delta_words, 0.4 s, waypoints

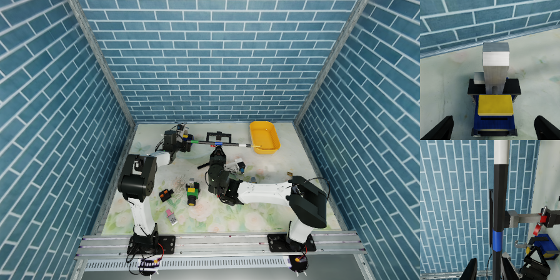R 44 622 453, 10 2 100, 0 100 -2, 27. L -149 789 647, 25 51 82, 96 -1 -29, 88. Camera 877, 1 77 64, 100 -1 0

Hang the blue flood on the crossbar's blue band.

R right 0 tipaway 0 open 1 L right 14 down 29 away 44 tipaway 0 open 1
